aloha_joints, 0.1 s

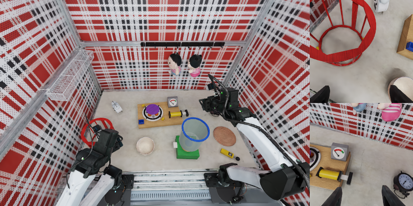R joints 12 67 65 -28 -1 -6, 366 -223 286, 84 20 -51, 28 -96 8, 56. L joints -23 29 49 -75 -26 -46, 148 321 199, 63 20 -75, 46 -87 16, 84. Camera -140 91 837, 66 -2 -75, -2 -100 1
[-0.400, 0.513, 0.862, -1.316, -0.446, -0.806, 0.90, 0.204, 1.167, 1.135, -0.491, -0.025, -0.112, 0.60]

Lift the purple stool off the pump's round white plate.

[-0.395, 0.497, 0.951, -1.386, -0.329, -0.646, 0.91, 0.248, 1.162, 1.327, -0.880, -0.073, -0.172, 0.54]
